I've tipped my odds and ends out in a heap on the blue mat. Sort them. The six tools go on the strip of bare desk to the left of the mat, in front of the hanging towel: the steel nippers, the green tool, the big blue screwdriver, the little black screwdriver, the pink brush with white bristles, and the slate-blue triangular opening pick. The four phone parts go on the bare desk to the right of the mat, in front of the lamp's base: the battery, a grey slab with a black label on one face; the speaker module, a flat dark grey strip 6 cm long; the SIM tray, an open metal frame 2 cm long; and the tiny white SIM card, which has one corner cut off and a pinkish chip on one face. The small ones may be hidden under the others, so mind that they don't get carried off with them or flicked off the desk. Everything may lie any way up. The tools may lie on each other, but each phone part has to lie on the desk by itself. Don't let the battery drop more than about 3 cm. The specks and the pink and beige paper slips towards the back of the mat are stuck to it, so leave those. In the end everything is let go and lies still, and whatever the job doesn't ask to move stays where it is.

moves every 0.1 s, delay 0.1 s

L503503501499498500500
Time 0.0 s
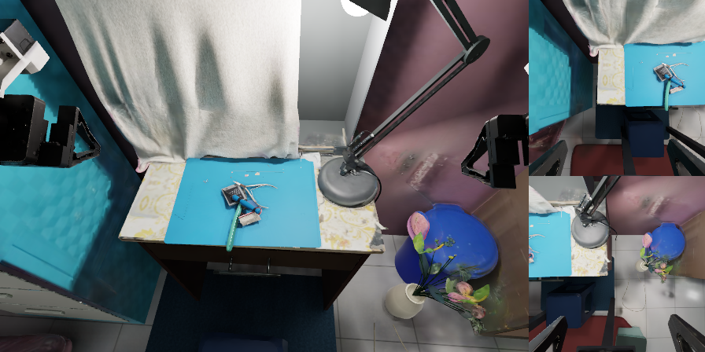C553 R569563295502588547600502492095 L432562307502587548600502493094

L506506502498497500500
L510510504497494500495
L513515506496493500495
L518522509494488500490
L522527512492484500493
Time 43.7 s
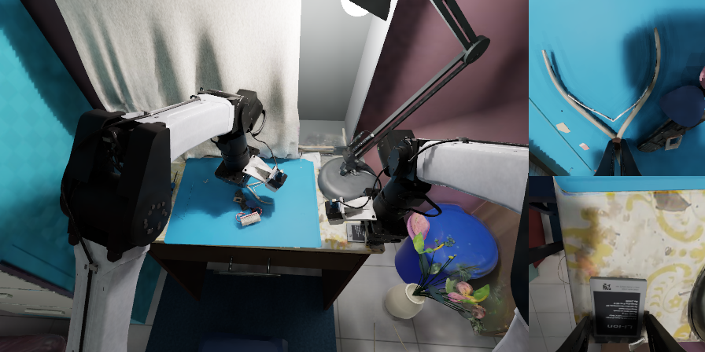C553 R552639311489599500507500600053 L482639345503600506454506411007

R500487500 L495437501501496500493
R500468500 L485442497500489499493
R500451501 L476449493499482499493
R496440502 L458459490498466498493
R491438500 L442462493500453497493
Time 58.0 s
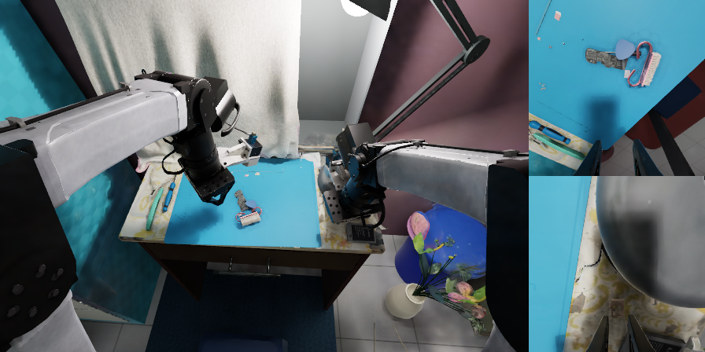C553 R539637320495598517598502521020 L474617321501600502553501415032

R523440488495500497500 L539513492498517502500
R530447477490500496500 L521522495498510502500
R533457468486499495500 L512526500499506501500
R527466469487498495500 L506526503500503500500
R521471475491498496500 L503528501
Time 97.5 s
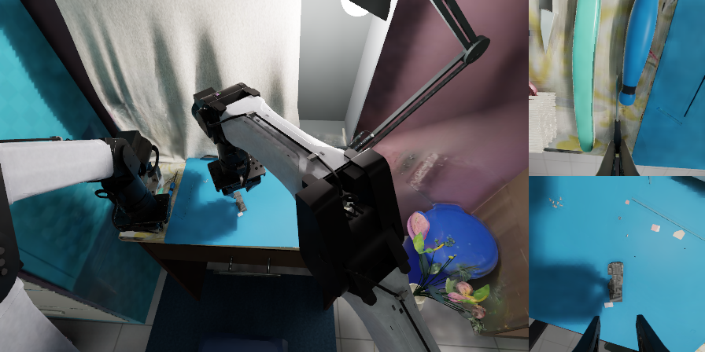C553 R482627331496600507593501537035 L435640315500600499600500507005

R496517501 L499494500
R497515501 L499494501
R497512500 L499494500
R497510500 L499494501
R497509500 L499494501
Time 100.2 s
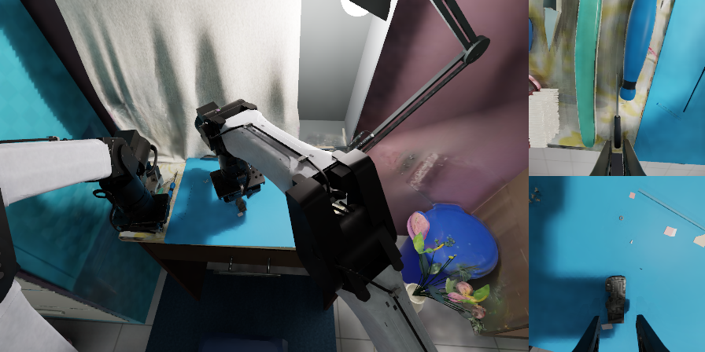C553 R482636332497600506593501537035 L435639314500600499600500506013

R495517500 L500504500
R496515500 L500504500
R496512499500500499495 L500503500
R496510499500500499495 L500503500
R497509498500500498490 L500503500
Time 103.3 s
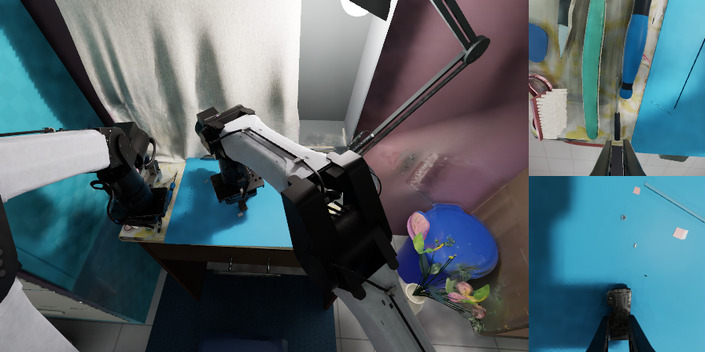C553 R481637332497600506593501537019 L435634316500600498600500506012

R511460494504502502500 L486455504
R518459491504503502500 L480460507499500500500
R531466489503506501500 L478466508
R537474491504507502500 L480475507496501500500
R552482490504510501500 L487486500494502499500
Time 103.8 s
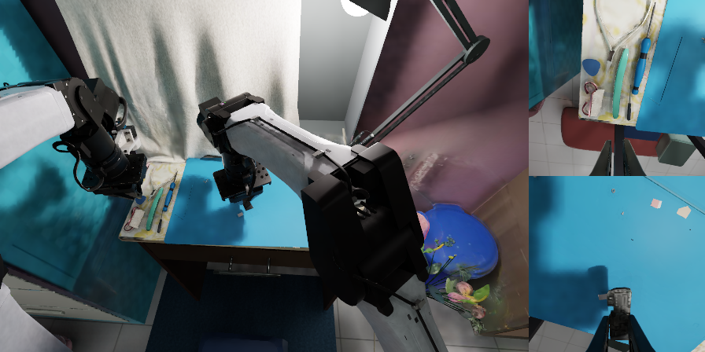C553 R487628326498600505593500536019 L428617324499600505600500508012

R561485489504512502500 L492493496494502499500
R567484487505513502500 L497500492495502499500
R569483487506513502500 L500504492496501499500
R568485487507512502500 L500509494
R565487486506511502500 L501513494
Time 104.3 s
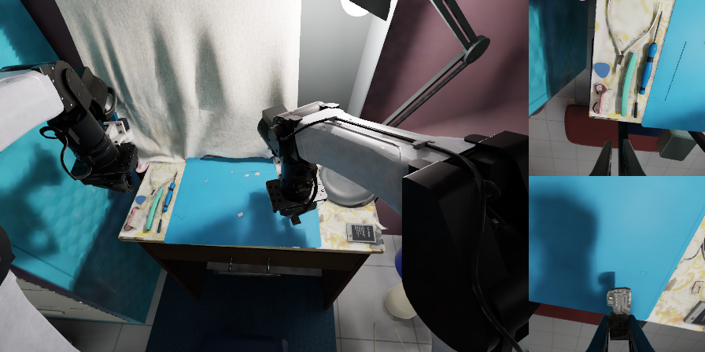C553 R514627316500600502598499519019 L425614326500600502600500506012

R552495490506507501500 L501517494
R539502494505505501500 L501519494
R521511500505501501500 L500519495
R510516503505499501500 L500517496
R503515506505498501500 L500513496
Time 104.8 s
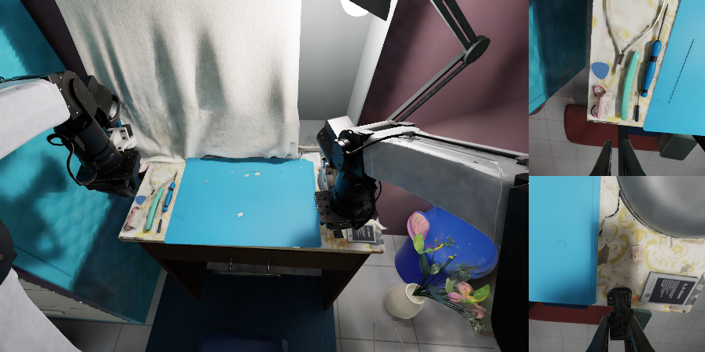C553 R533630309500600502600499507019 L425618325500600501600500506012

R501514508505498501500 L500509496
R499512508505499501500 L500507496
R500513506503499501500 L500506495
R500511504 L501506494
R500509504 L501506494
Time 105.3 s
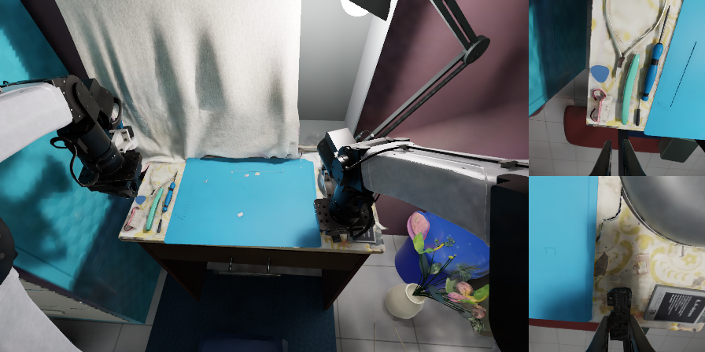C553 R533635310500600506600500508019 L425620326500600501600500506012

R500505503 L501506494
R501503502 L501506493
R501502501 L501506493
R501502501 L500505494
R501502500 L500504496
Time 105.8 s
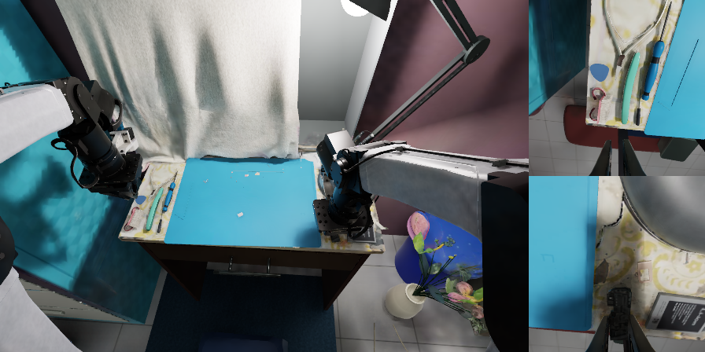C553 R533637311499600507600500508019 L425620325500600501600500506012

R501502500 L500504496
R501502500 L500504496
R501502500 L500504496
R501502500 L500504496
L501503496
L501502497
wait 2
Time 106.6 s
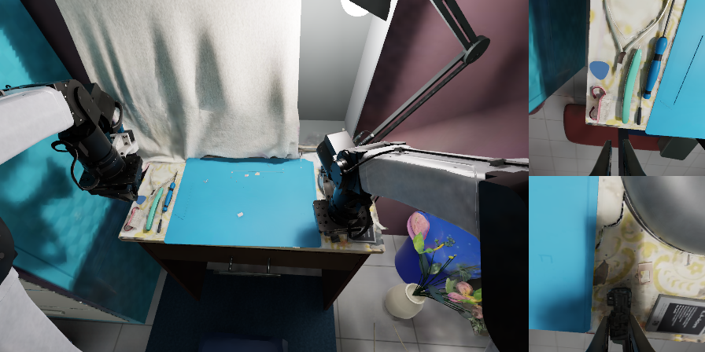C553 R533637311499600507600500509019 L425621324500600500600500506012

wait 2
R500501499
R500503499
R500504499
R500504500
R500503501
hold
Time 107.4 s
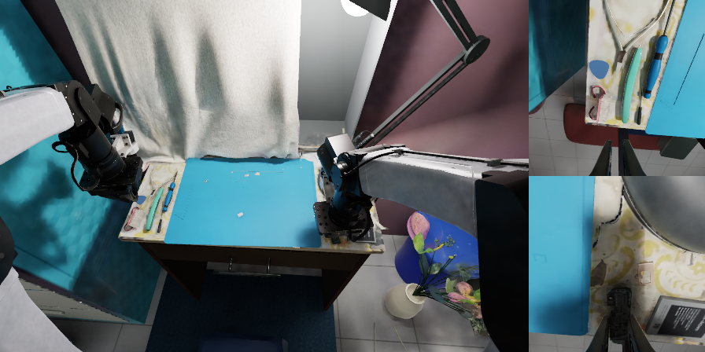C553 R534639311499600507600500509019 L425621324500600499600500506012

R500500501501500500514
R500500500501500500508
hold
hold
R499497502
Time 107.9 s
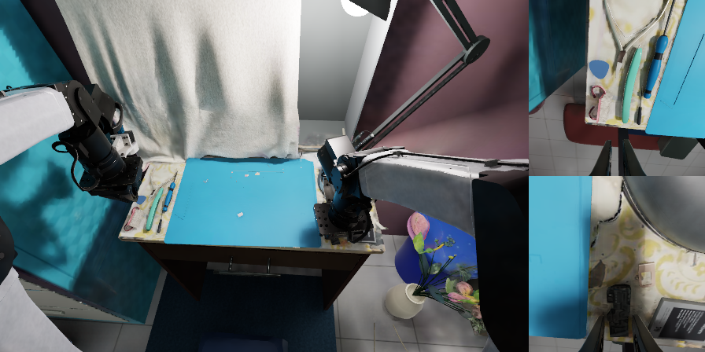C553 R534640310499600507600500509027 L425621324500600499600500506012

R499497502
R499497501
R499491501
R499484501
R499468501
R498451503
R491443507502498501500
R485444506502497501500
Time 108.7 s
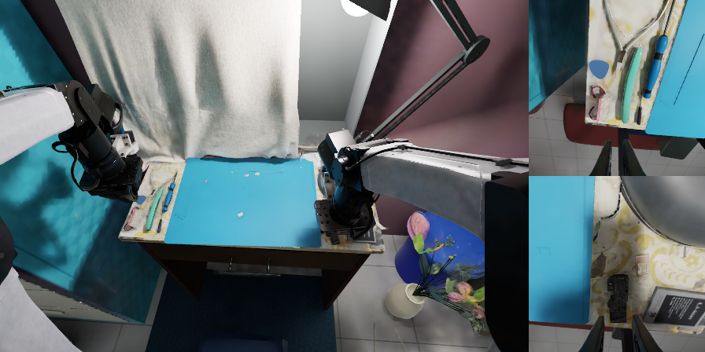C553 R534634311500600506600500509027 L425621324500600499600500506012

R472459503500494500500
R460471500497490499500
R441482504497486499500
R430491509496485499500
R427497510496485499500
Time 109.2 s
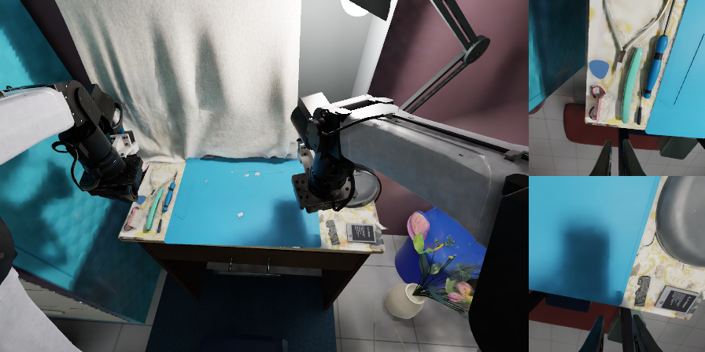C553 R519621317498600508598500521027 L425621324500600499600500506012

R427497510496485498500
R437495509496487498500
R445495507497489498500
R458498501496491498500
R466501498495492497500
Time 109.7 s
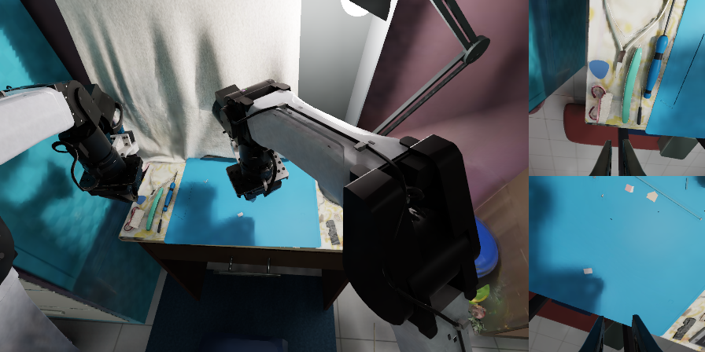C553 R491621325497600507591500540027 L425621324500600499600500506012

R475506495495493497500
R481509494495494497500
R490513491495496496500
R493514493495497497500
R496515493496498498500
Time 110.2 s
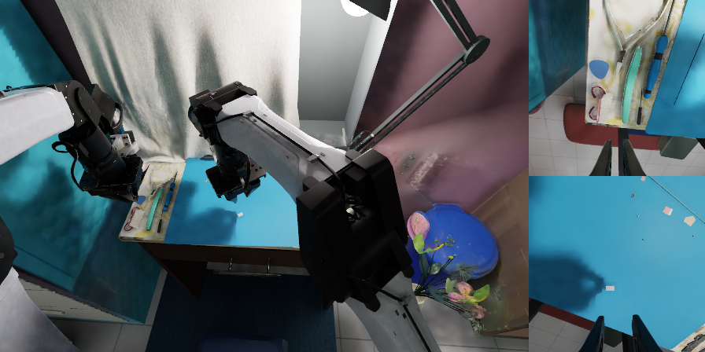C553 R483625326499600503589499546027 L425621324500600499600500506012

R496516494497498498500
R495513495
R495514496
R495514495
R495512495
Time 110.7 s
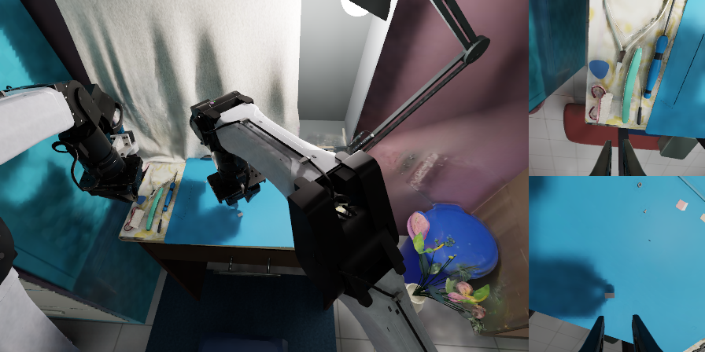C553 R483630326501600500588499547027 L425621324500600499600500506012

R495508496
R494504497
R494503496
R495503496
R495503495
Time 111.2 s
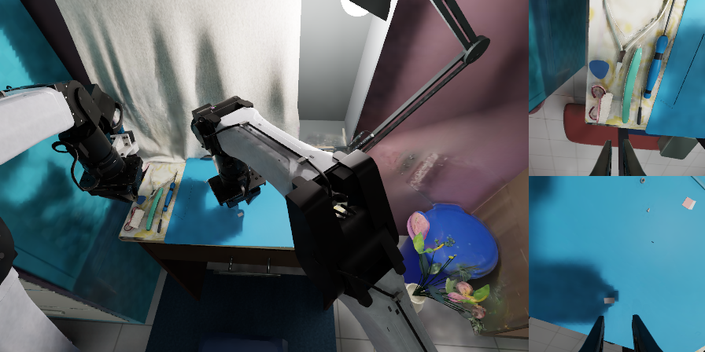C553 R483632326501600501588499547027 L425621324500600499600500506012

R495503495
R495503495
R495503495
R495503495
R495503495
R495503495
R495503495
R495503495
R496502495
R497501497
R499500498
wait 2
R499504498
R498508497
R498513496
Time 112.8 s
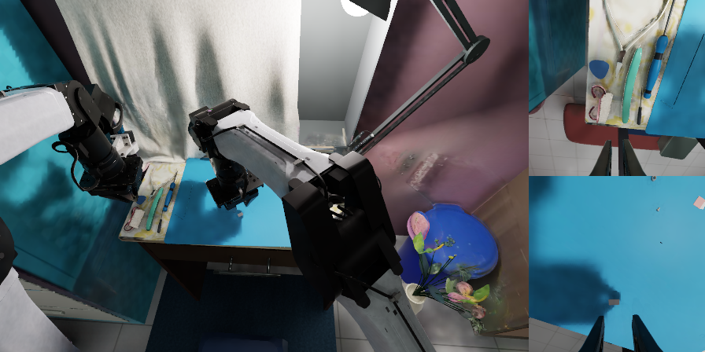C553 R482633325501600500588499548027 L425621324500600499600500506012

R497516497500499501500
R496514499
R495511501
R495506502502500502500
R495505502
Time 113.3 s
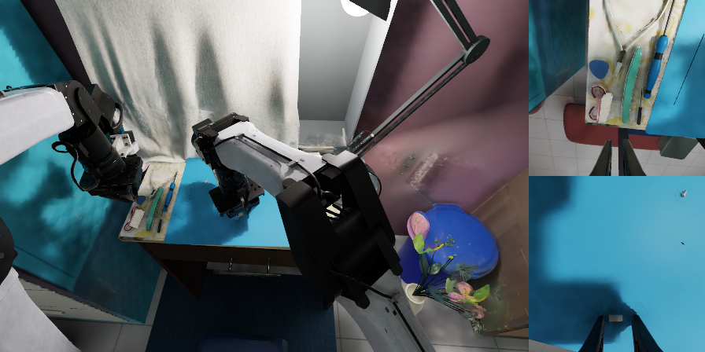C553 R482639323502600499588499548027 L425621324500600499600500506012

R496504501501500502495
R497504500501500501495
R497504500501500501494
R498504501501500501494
R498504501501500500494
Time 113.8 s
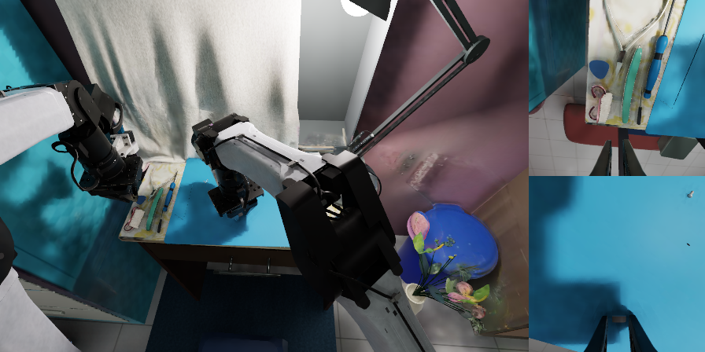C553 R482639323500600498588501548020 L425621324500600499600500506012

R499504501501500500494
R499504500501500500494
R499504501501500500494
R499504500501500500495
R499504500501500500495
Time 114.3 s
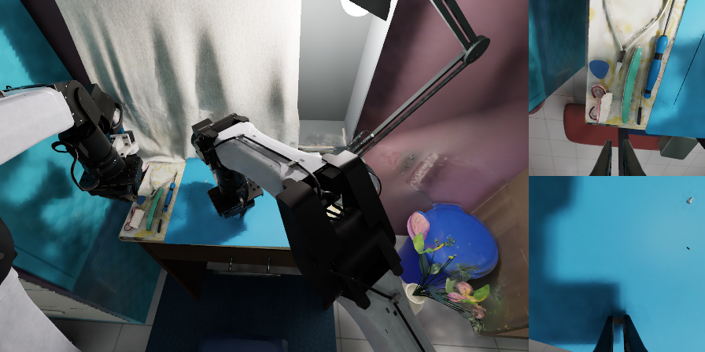C553 R481639324500600499588501548011 L425621324500600499600500506012

R500504500501500500495
R500504500500500499495
R500504499500500499507
R500504500
R499504500
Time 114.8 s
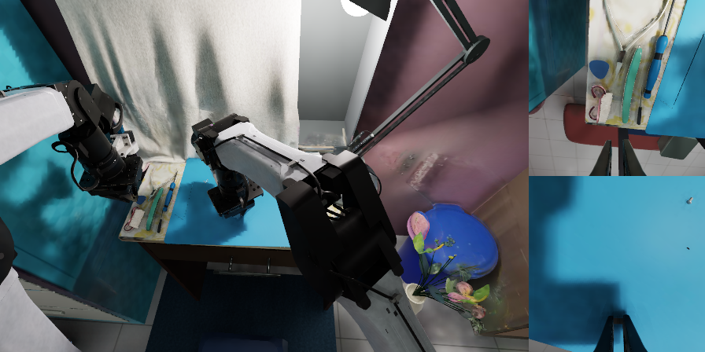C553 R481639324499600499588501548011 L425621324500600499600500506012

R499504500
R499504500
R500504500
R499504500
R499504500
R499504500
R499504500
R499504500
R500504500
R500504500
R500497500
R500490500
R500478500
R500466501
R505457500501500501500
R511456499
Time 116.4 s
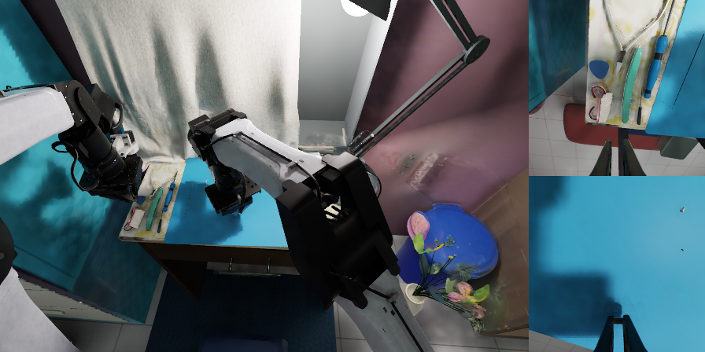C553 R480636324499600500587501549011 L425621324500600499600500506012

R523462496500499500500
R530458498
R543459500504498502500
R555463504505497503500
R569470506506496503500
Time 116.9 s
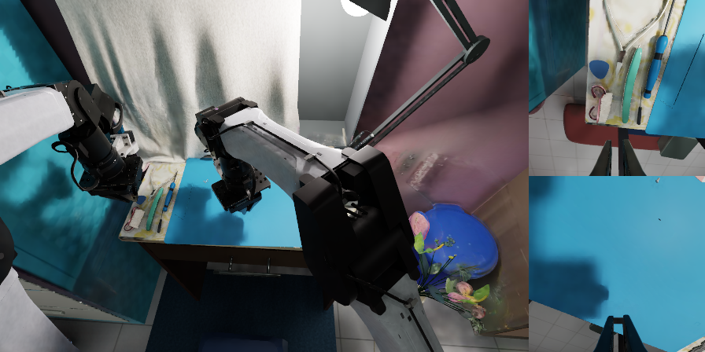C553 R488630321502600497586500551011 L425621324500600499600500506012

R576475510507494504500
R581478510508492504500
R582478511508490504500
R581479511509489504500
R579479510509488504500
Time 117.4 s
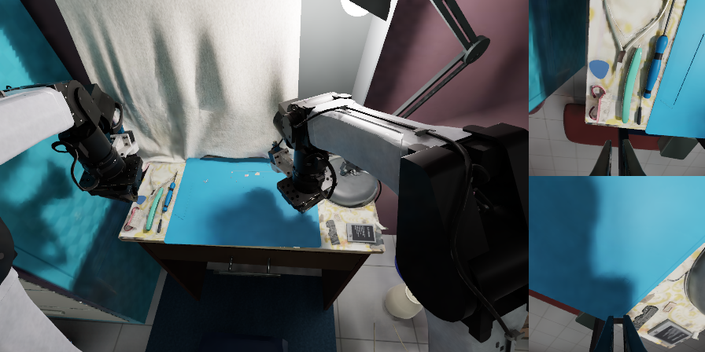C553 R521628320501600496585501553011 L425621324500600499600500506012

R567488507508488503500
R556495505507489503500
R533505505506491502500
R516511504506492502500
R504509506506494502500
